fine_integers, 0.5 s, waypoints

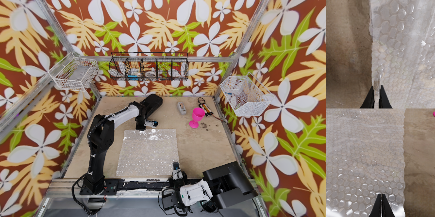R 96 -130 18, 81 13 -57, 19 -98 5, 0. L 357 99 42, -5 4 -100, -100 -3 5, 8. Camera -47 -56 796, 63 0 -78, 0 -100 0
9592,-12999,1798,-27241,-3011,-14391,0,35667,9930,4220,22481,-21794,-1012,841

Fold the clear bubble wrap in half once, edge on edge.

9309,-12644,813,-27072,-2645,-14131,47,31096,9324,13335,22612,-21701,-450,0
